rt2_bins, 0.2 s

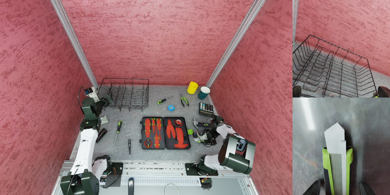R 183 -386 14, 0 0 -100, 100 -9 0, 53. L 368 330 312, 98 -4 -21, 5 -90 43, 99. Camera -113 58 898, 62 0 -78, 1 -100 1

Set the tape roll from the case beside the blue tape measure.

0 128 127 144 123 119 128 118 128 128 128 128 128 128 0
